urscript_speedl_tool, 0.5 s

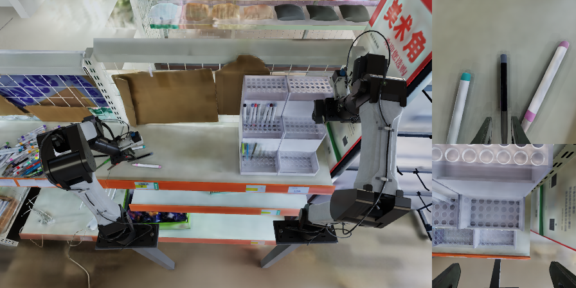R 343 576 473, 0 89 45, 100 0 1, 92. L -353 855 500, 46 87 19, 37 0 -93, 22. Camera 888, -1 84 54, 100 1 0

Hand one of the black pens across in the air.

speedl(in_tool([0.000, 0.000, 0.000, 0.00, 0.00, 0.00]), a=5) # right
rq_move(0) # right
speedl(in_tool([-0.002, 0.000, 0.027, 0.00, 0.00, 0.00]), a=5) # left
rq_move(195) # left
